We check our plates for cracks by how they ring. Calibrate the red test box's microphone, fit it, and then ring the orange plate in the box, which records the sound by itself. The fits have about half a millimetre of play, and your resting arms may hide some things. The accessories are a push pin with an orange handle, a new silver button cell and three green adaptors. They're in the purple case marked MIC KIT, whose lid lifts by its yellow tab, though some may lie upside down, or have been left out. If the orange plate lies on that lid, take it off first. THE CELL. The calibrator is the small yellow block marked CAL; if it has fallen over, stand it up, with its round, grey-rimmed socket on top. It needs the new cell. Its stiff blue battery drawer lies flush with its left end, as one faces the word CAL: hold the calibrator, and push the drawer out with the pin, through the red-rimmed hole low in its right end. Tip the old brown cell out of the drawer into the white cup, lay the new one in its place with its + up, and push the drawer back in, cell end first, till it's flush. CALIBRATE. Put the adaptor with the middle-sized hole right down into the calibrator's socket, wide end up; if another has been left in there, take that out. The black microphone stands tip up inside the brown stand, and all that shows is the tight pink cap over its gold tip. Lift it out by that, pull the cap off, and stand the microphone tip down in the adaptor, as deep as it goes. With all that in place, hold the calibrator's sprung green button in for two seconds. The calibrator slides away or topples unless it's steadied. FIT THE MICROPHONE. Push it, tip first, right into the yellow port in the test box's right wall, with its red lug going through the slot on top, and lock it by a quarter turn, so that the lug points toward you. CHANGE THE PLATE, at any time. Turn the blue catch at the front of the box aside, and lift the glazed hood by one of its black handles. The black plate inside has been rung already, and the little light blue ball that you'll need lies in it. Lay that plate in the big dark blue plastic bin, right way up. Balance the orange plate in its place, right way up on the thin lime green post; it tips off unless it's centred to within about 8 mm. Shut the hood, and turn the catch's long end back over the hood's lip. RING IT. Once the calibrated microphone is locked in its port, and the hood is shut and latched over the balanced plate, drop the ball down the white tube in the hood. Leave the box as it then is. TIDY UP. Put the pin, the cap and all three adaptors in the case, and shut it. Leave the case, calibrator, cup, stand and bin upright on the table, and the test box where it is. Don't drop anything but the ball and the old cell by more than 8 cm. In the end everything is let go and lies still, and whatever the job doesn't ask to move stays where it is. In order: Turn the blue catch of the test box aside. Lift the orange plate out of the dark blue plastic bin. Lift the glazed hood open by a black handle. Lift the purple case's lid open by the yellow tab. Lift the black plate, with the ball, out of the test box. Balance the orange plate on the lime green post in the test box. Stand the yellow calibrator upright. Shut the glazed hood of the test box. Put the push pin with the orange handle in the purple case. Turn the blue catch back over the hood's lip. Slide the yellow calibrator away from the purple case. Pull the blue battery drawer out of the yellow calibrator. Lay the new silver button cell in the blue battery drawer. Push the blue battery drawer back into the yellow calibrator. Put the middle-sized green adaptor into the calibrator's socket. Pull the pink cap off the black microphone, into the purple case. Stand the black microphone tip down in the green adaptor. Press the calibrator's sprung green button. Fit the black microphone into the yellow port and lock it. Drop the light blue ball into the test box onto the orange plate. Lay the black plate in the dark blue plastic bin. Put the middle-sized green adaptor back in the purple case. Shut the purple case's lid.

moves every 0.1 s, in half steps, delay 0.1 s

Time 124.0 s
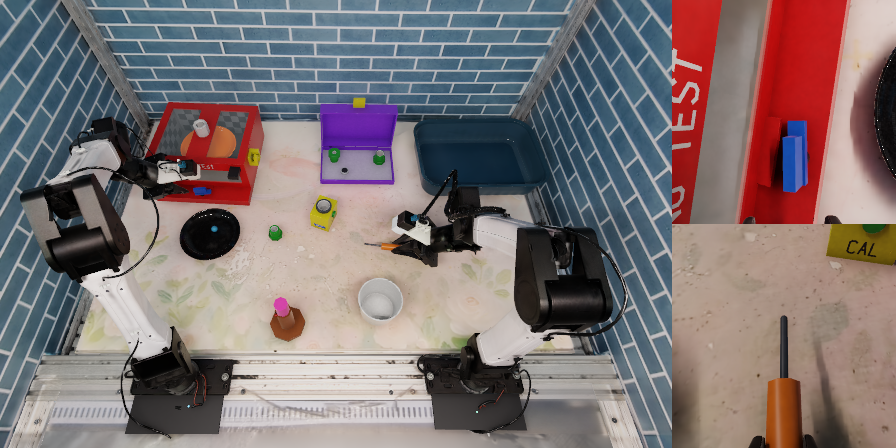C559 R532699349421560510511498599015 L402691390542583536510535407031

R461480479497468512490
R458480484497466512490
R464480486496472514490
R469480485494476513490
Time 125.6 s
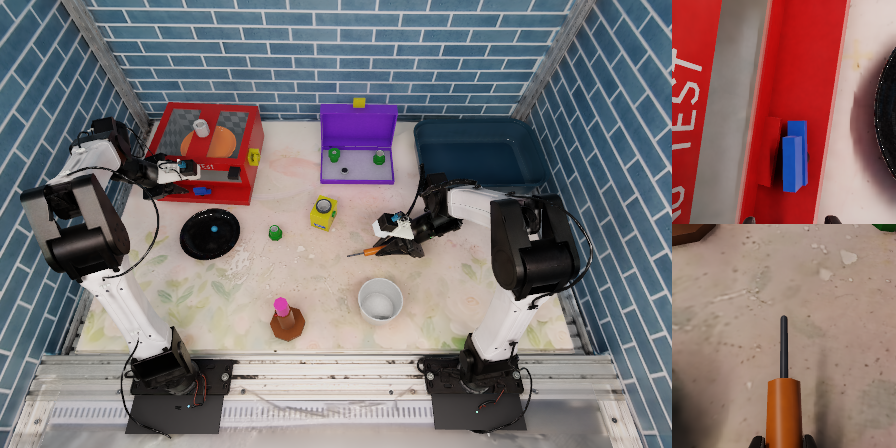C559 R522697346420557484480499598015 L402692390542583536510535407031

R495494497
hold
hold
hold
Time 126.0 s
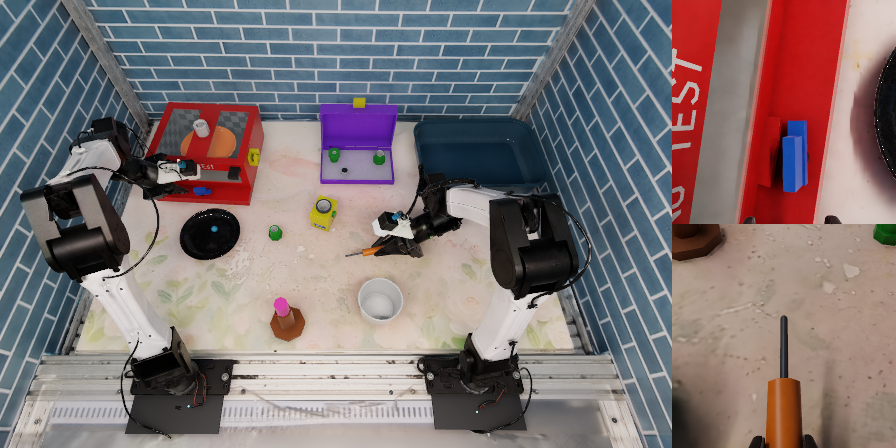C559 R522696346418555483480500598015 L402692390542583536510535407031

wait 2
L507512504
L513524509
L519532510
L524538507
L525534502
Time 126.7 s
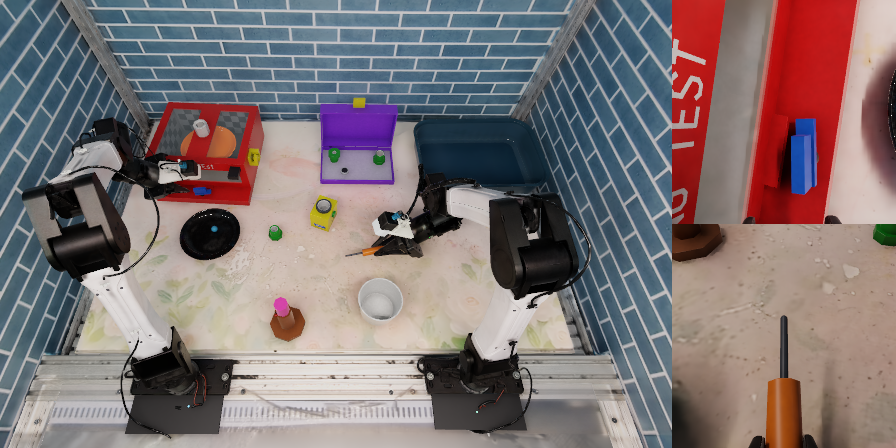C559 R522696346418555483480500598015 L402693391542582538510537408031

L523532501
L518528502
L519528500494498498500
L517526499493498500500
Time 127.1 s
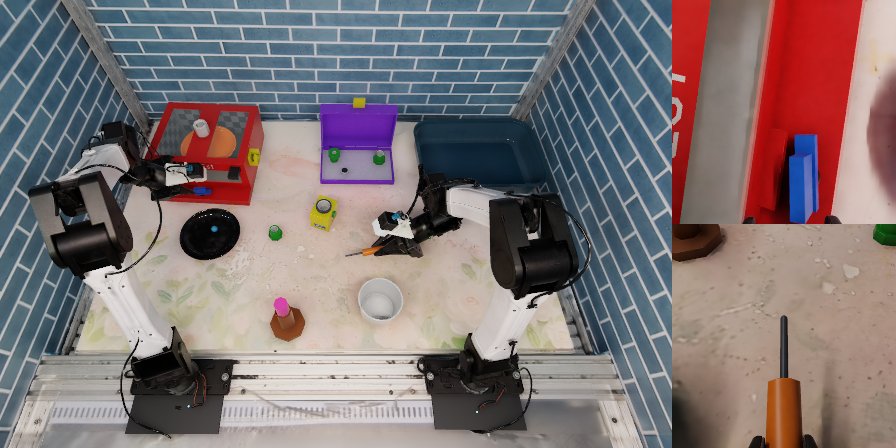C559 R522696346418555483479500598015 L404697393542582538510537408031

L516526501494498498500
L514524504
L511522505
L513516502
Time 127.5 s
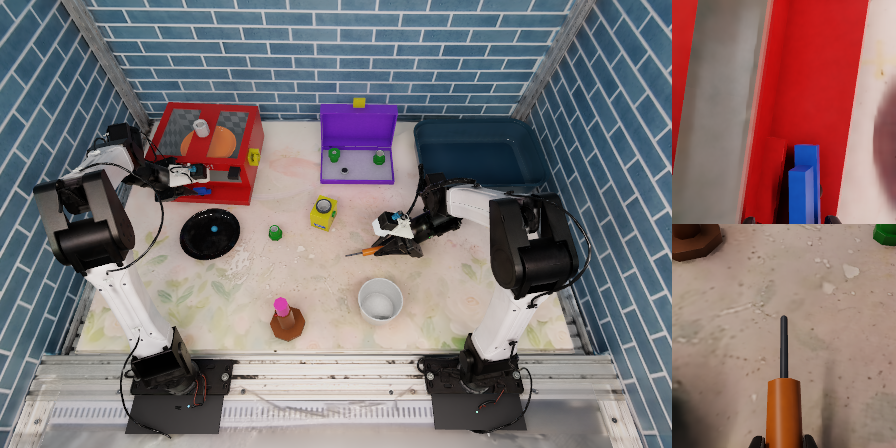C559 R522696346418555483479500598015 L405699394543582537510536407031

L512510500
L510506499
L510506499
L509506497
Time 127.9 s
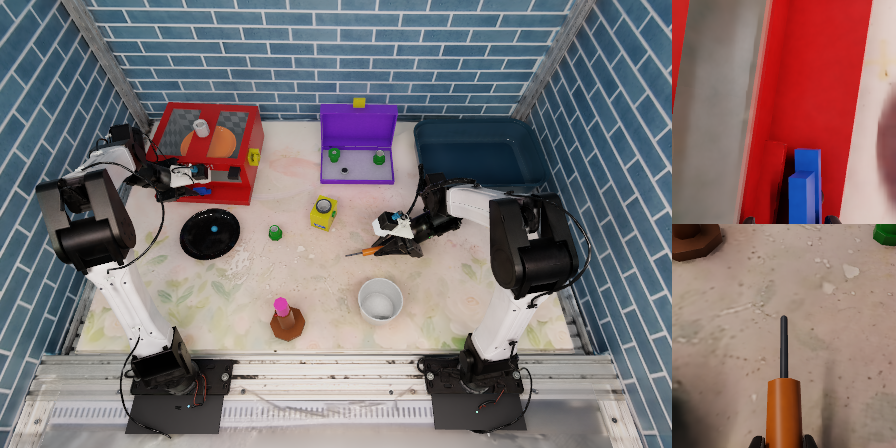C559 R522696346418555483479500598015 L405700394543582537511536407031

L508506498
L505506496
L501506496
L499506494
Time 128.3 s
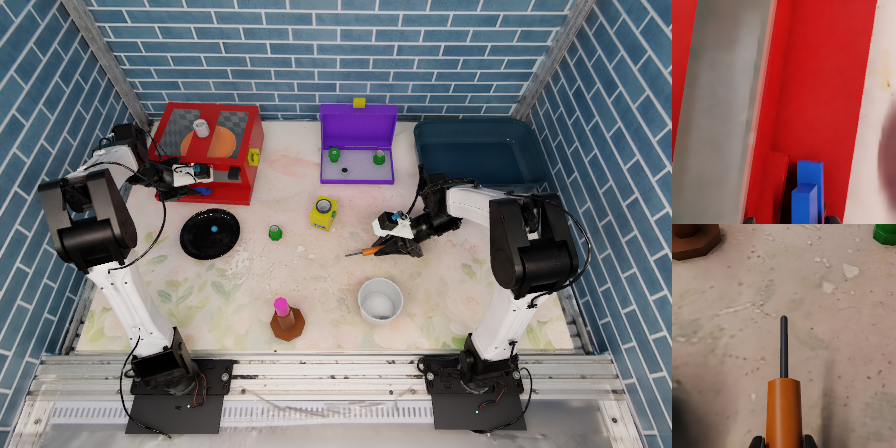C559 R522697346419556483479500598015 L407700394543582537511536407031

L498506496
L498504496
hold
hold
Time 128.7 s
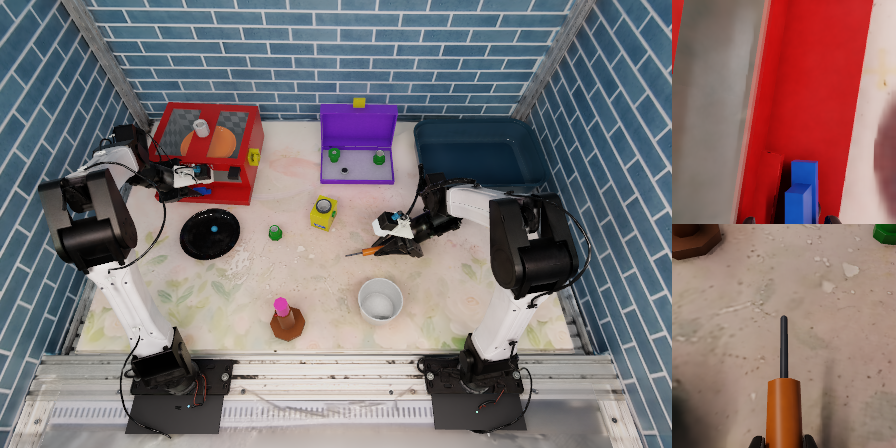C559 R522697346419556483479500598015 L406701394543583536511535407031

hold
hold
hold
L500498500502500501476
L500498500502500501476
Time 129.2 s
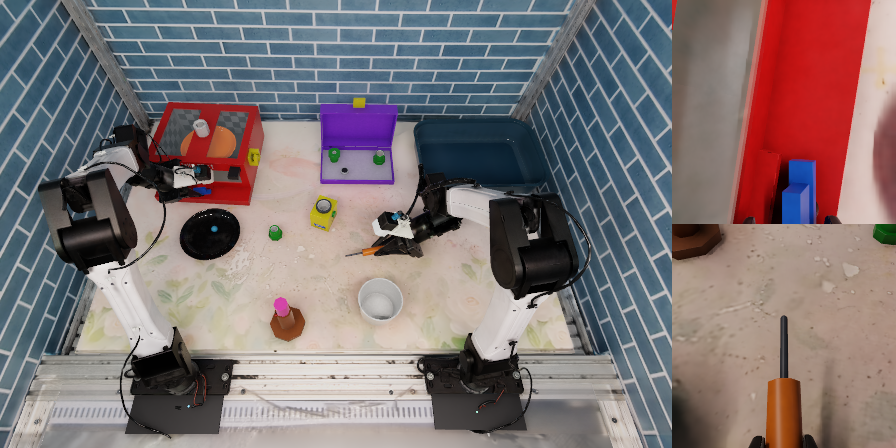C559 R522697346419556483479500598015 L406701394543583536511535407018

L500498500502500501489
L499496504
L499496504
L499496504503500502495
L498490506504486501490
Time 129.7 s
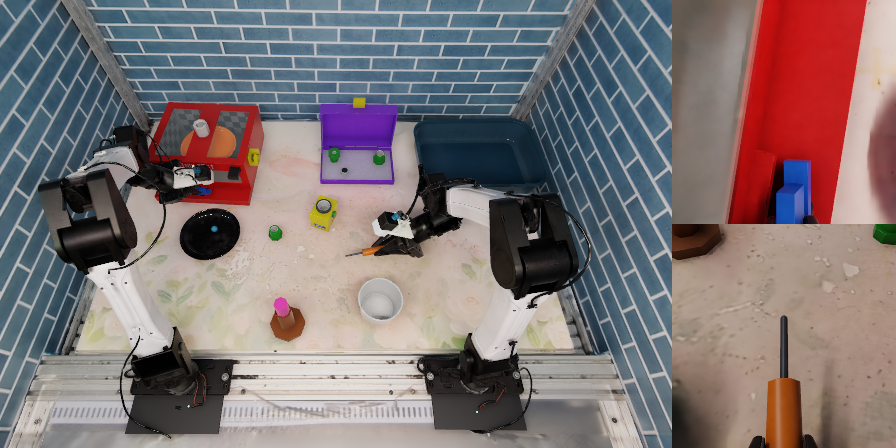C559 R522697346419556483479500598015 L406701393543583535512534407012

L499482509506470502490
L497482508504460498490
L497482508503454495490
L499482509502454489490
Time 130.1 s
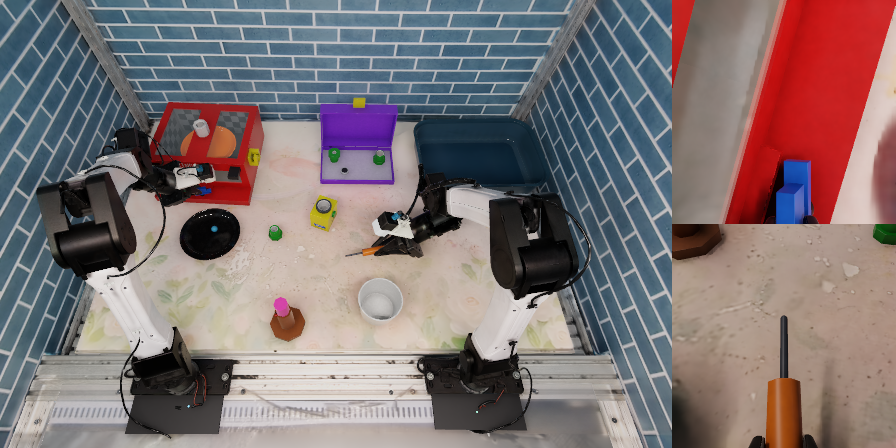C559 R522697346419556483479500598015 L406701393536583543528534410012

L499482509498454484490
L499482509499454480490
L500482507499452476490
L500482507500450474490
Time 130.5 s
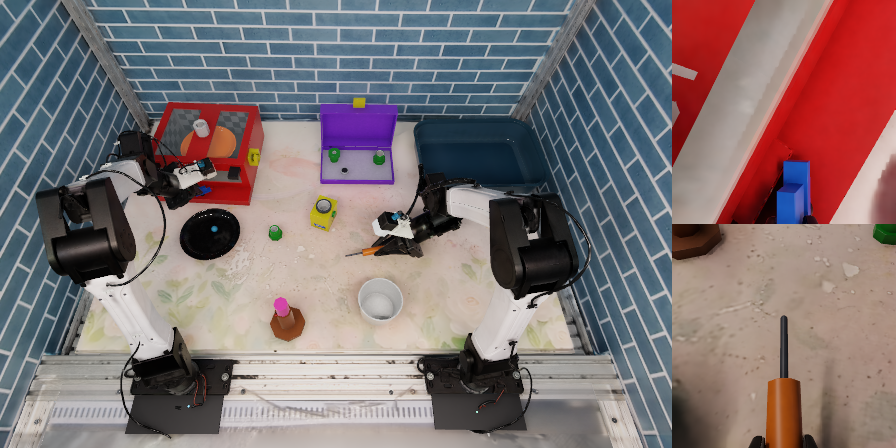C559 R522697346419556483479500598015 L407701393530582548548530418011

L499482509502450472490
L499482509502450472490
L499482509503450473504
L499482509505450474500
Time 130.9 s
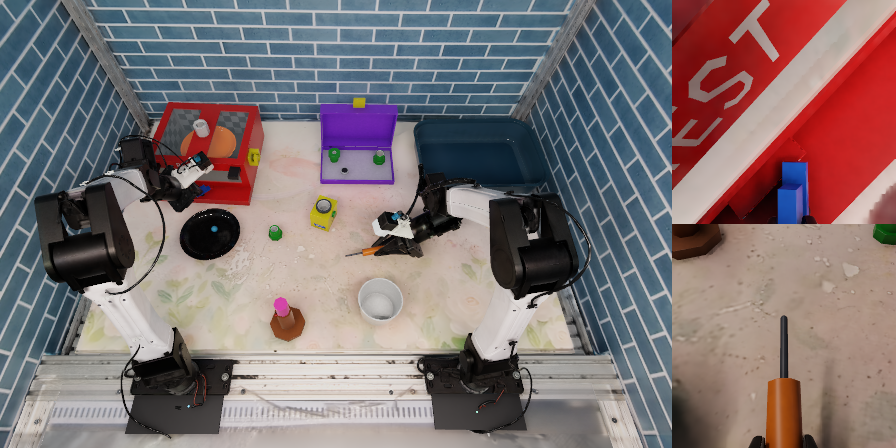C559 R522697346419556483479500598015 L407701393527579555570523432010

L499482509507450476500
L499482509508450477500
L498482511508450477500
L498482511509450475500
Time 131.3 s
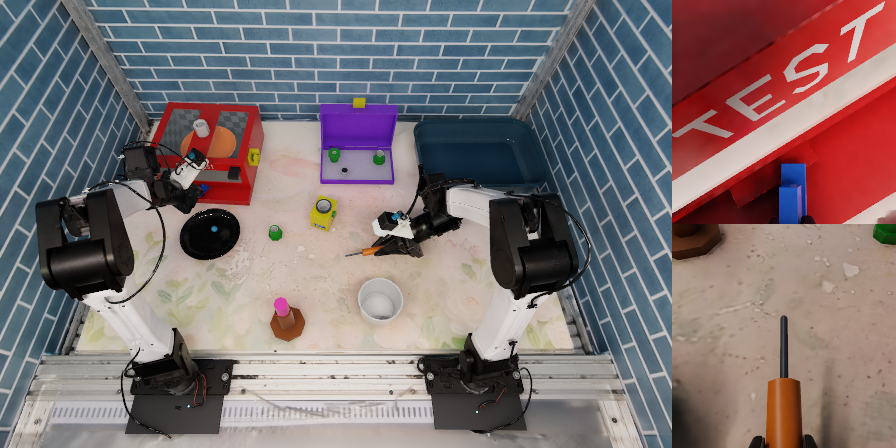C559 R522697346419556483479500598015 L407701393522576562584517449010

L498482511511450476500
L498482511513450477500
L498480511514450478500
L498486511512454482500
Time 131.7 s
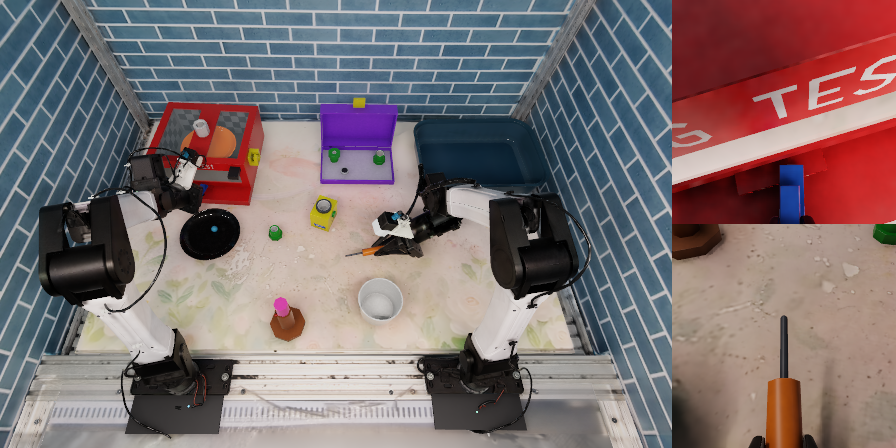C559 R522697346419556483479500598015 L407701393512571569596508474009

L498492511509458482500
L497496508507464486500
L497496508507476490500
L497496508506486494500
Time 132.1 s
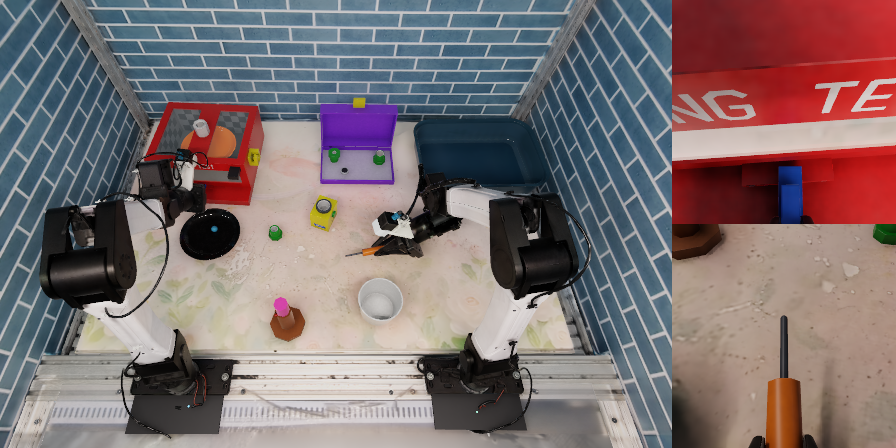C559 R522697346419556483479500598015 L407701393505568573600502492008

L497496508504492498500
L497496508
L499496509
L499496509
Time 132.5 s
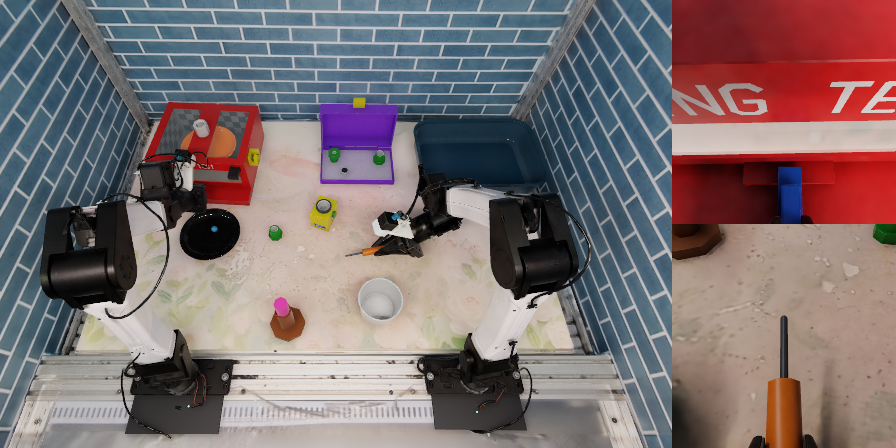C559 R522697346419556483479500598015 L407701393504568574600501494008

L499496509
L499496509
L499496509
L499496509
L499496509
L499496509
L499496509
L499496509503498499514
L499496509503496499514
L499496509503498499509
L496496507
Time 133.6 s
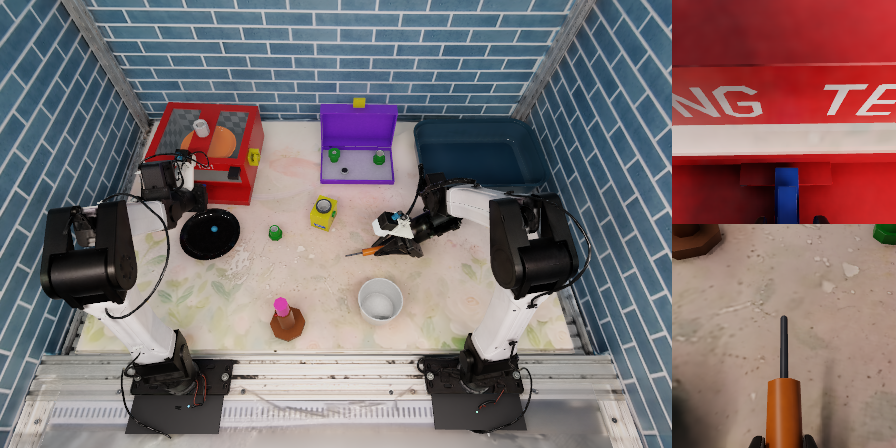C559 R522697346419556483479500598015 L408701393504567574600500494021

L494498506
L494498506
L494478480
L492458454499498502500
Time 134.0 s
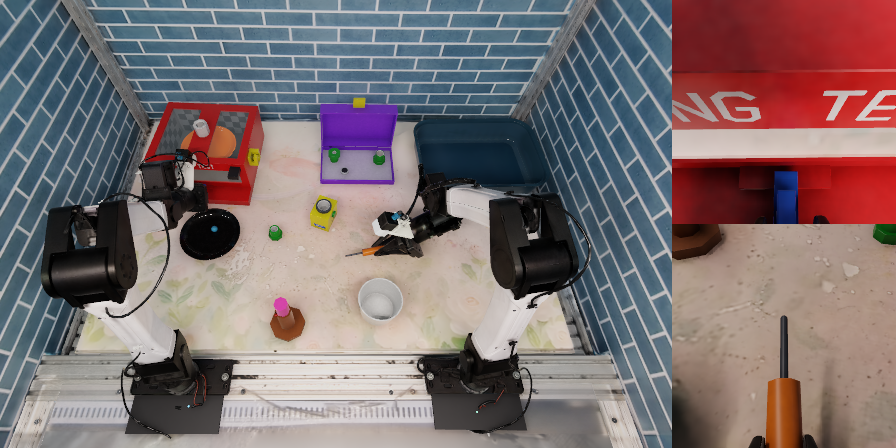C559 R522697346419556483479500598015 L408701393504567574600500494021

L521454439500502500509
L545456436502506501509
L554476447500506500505
L571498451496508499510
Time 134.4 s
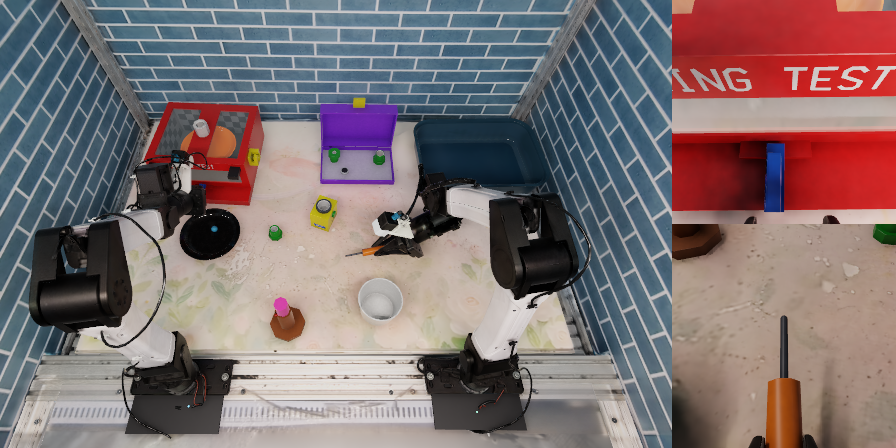C559 R522697346419556483479500598015 L411694386504565576600501494029

L575502456498508499510
L574500460500508500506
L573494462504506501510
L571488468507506500510
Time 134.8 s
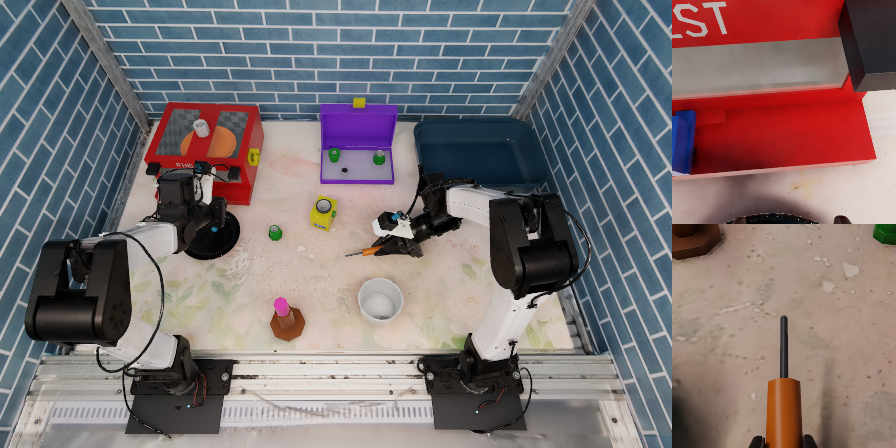C559 R522697346419556483479500598015 L426696379510567574599501486043

L570486470508504498506
L571484472508504498511
L571484472508504498510
L569486471508504498505
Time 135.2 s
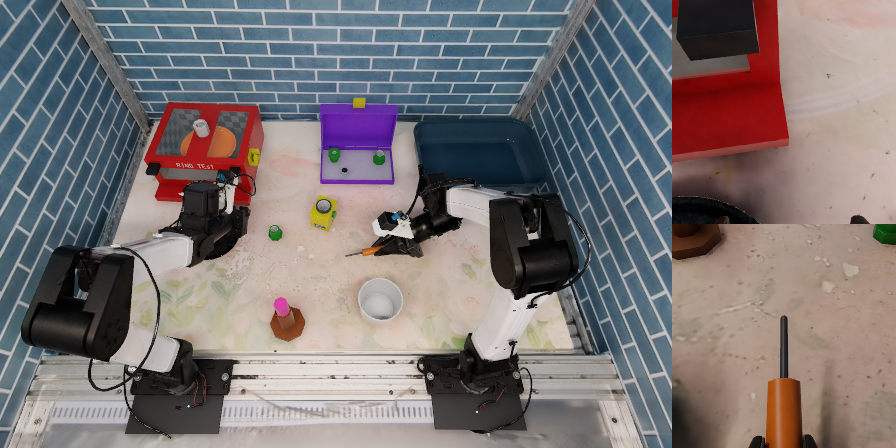C559 R522697346419556483479500598015 L440697374515566574598501479058

L568490470508502498511
L568490470508502498511
L568490470508502498506
L566492472508502498510
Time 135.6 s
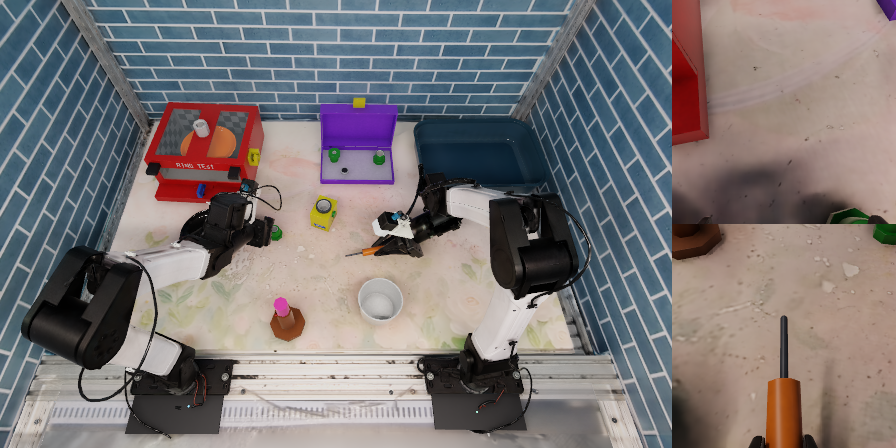C559 R522697346419556483479500598015 L454697368520565574596501473069

L566498472506502499510
L565504471504502501506
L568506480503502499506
L570498491506500499506
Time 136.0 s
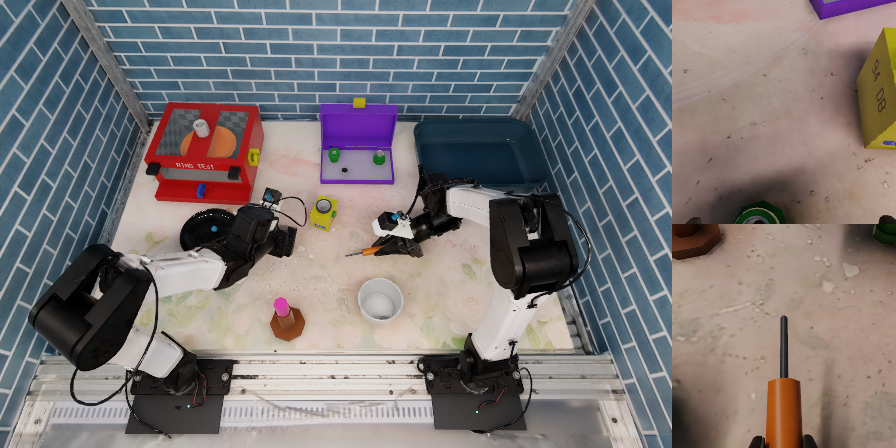C559 R522697346419556483479500598015 L466699362524564573595501468081

L567486504507500497500
L553476511511498495500
L544476517511498495500
L536482519508498496500
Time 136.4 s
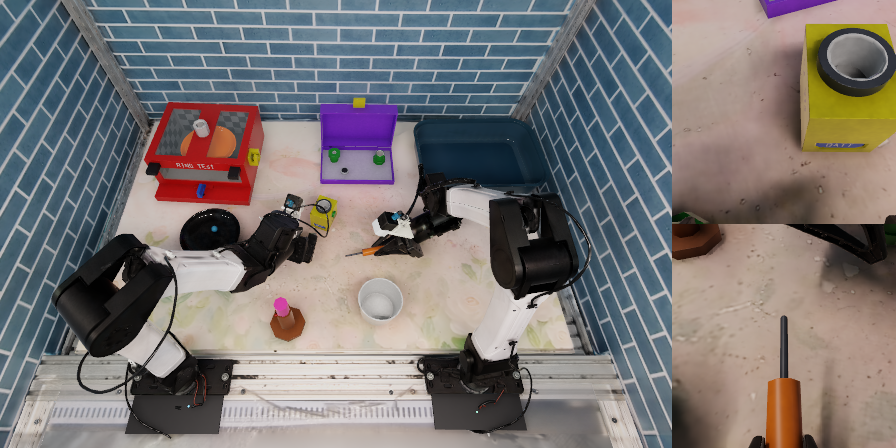C559 R522697346419556483479500598015 L476699362526562574594501466083

L536484519507500497500
L532482516507500497500
L527484513507500497500
L523486513
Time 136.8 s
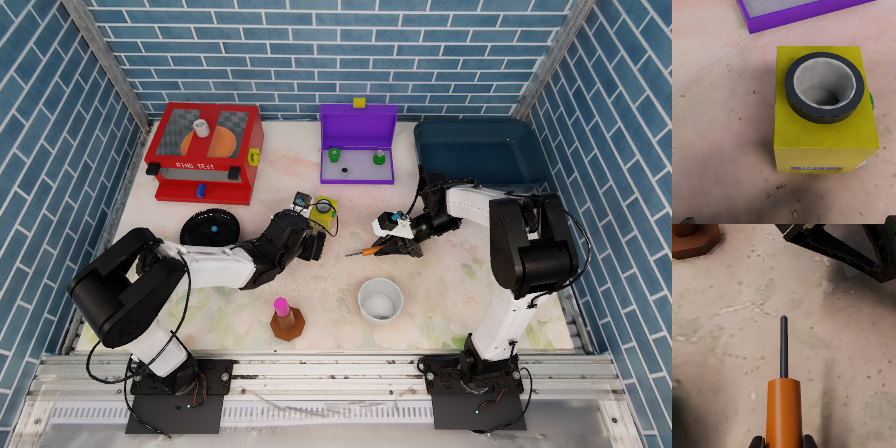C559 R522697346419556483479500598015 L481698363528561574594501465083

L521486512504500498500
L521486512
L521484512504502498500
L518488509
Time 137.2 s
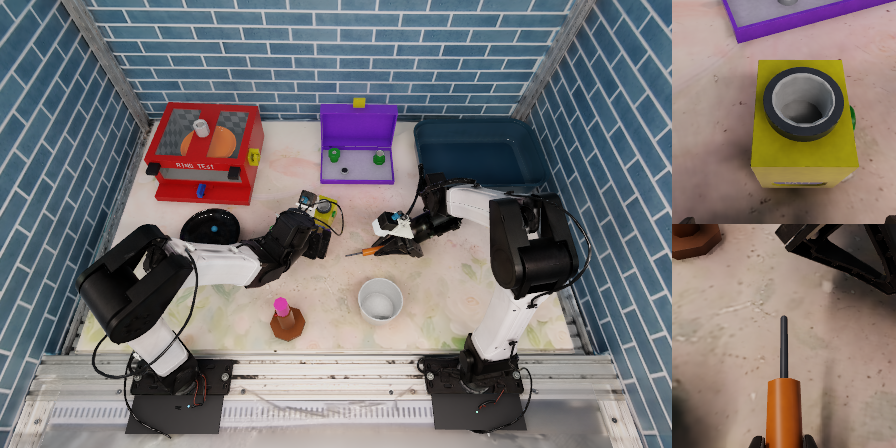C559 R522697346419556483479500598015 L484698364529560575593500464083

L512490508
L508490506
L507488504
L507488504
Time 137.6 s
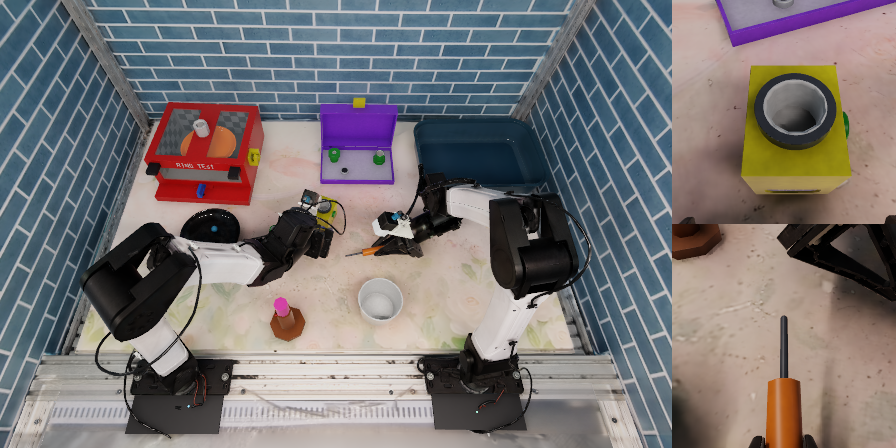C559 R522697346419556483479500598015 L485698365529560575593500464083

L507488504
L505490503
L503494502
hold
hold
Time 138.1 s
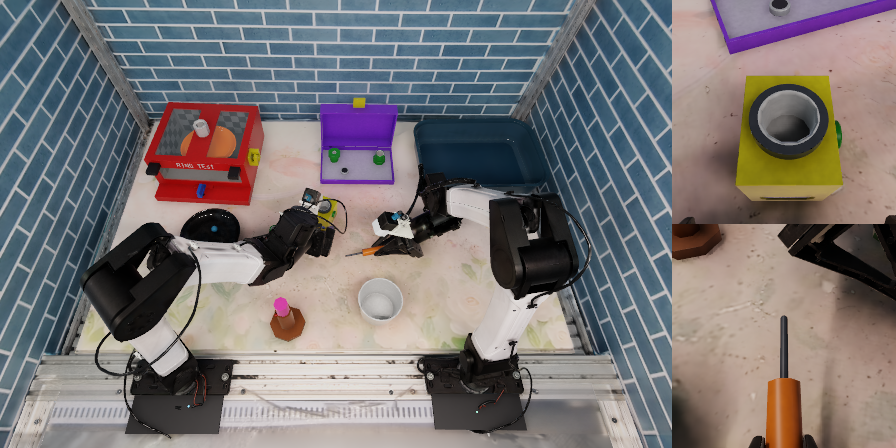C559 R522697346419556483479500598015 L486697365529559575593500464083

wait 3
L502510511
L507516522
L507522529
L506516523
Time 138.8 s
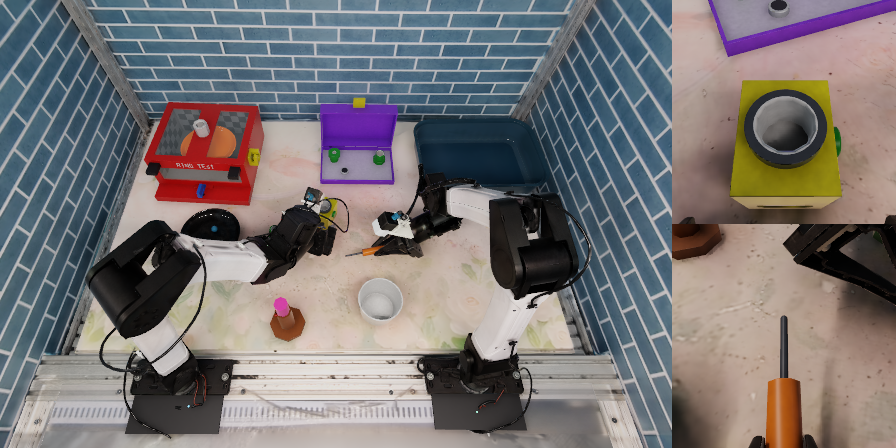C559 R522697346419556483479500598015 L487698367529559575593500464083

L505510522
L506506520
L507508522
L505512518
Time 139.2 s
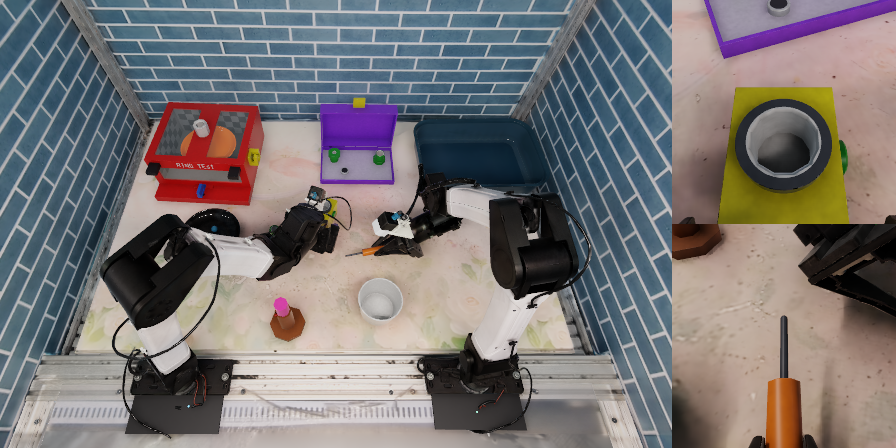C559 R522697346419556483479500598015 L488700370528559575593501465083

L505512518
L505512518
L505508515
L502504511
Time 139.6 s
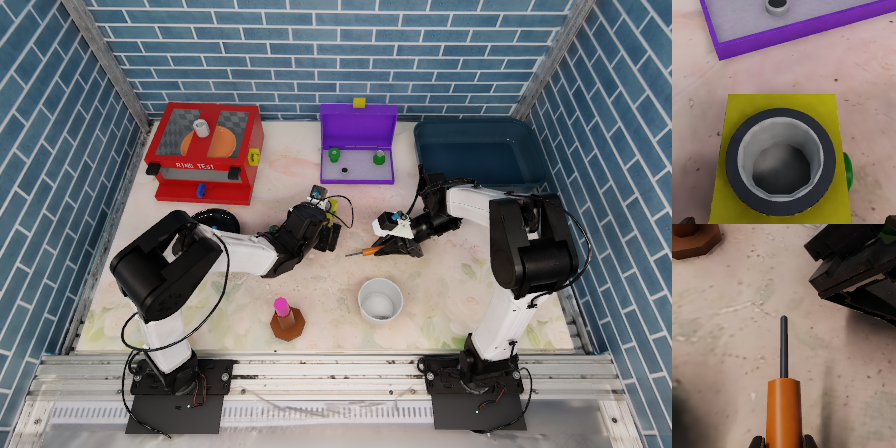C559 R522697346419556483479500598015 L489702372528559575594501465083

L500502507
L498502506
L498504506
L498504506
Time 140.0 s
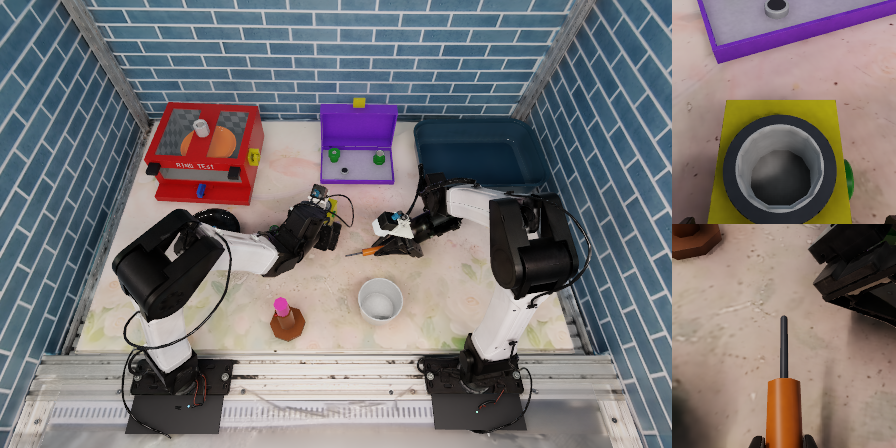C559 R522697346419556483479500598015 L489702372529559576593500464084

L499504502
hold
hold
hold
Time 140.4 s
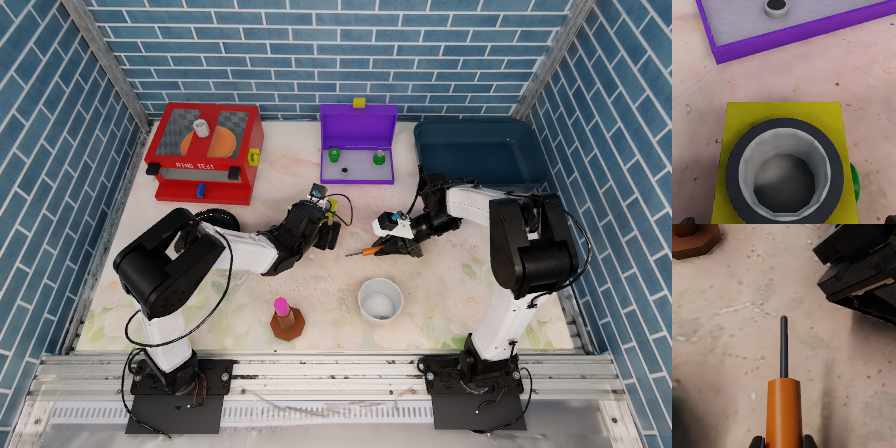C559 R522697346419556483479500598015 L489703373530559575593500463084

hold
hold
L498500499500500500460
L498500499500500500460
L498500499500500500460
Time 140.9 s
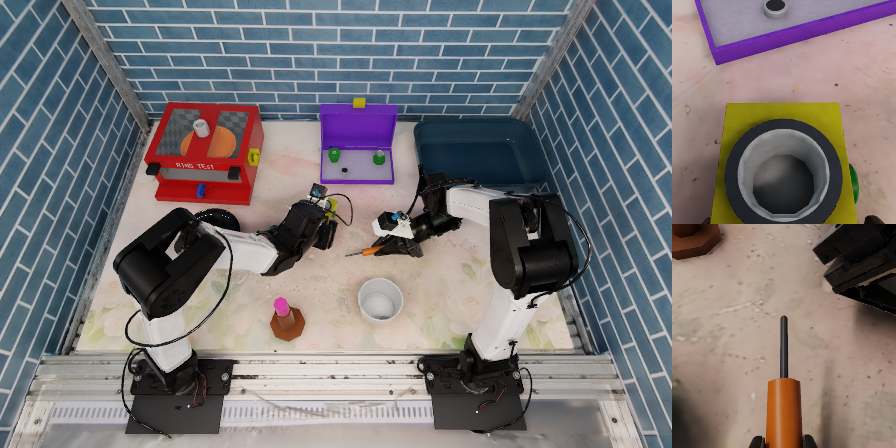C559 R522697346419556483479500598015 L489702373530559575593500463058

L499502497500500500460
L499502497500500500460
L499502497500500500460
L494478487500508500490
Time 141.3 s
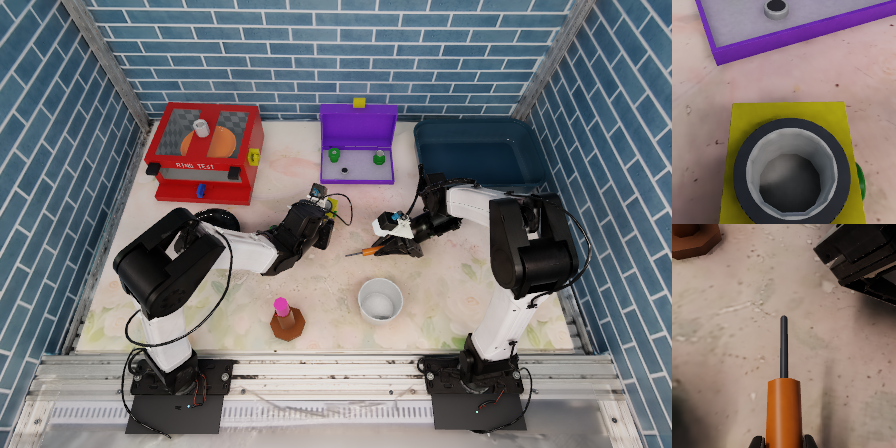C559 R522697346419556483479500598015 L489702373530559575593500463050

L489454473499516502490
L485454457502530501490
L486456448504542498490
L493464445507550497490
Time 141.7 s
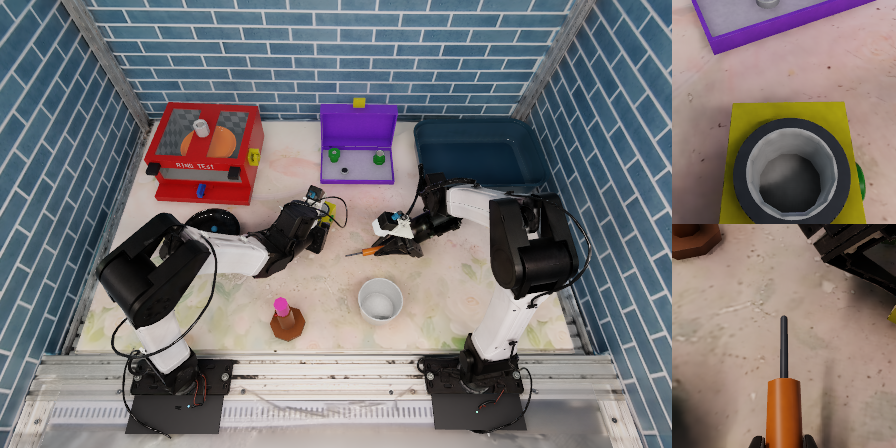C559 R522697346419556483479500598015 L486701367536562570589501454050

L499468444508554496490
L507462445510556492490
L509462443511558491490
L508464441510560492490
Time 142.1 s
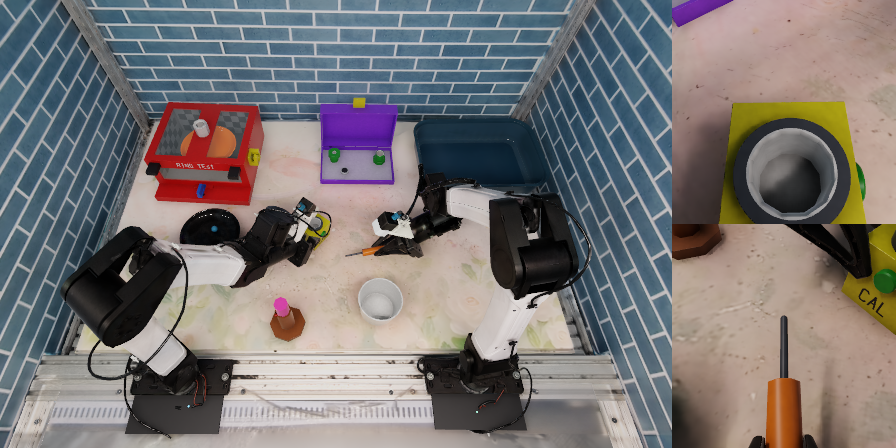C559 R522697346419556483479500598015 L481702357550564558576500435050

L507466438510560492490
L507466435510562492490
L505470431508562491490
L503472430507562493490
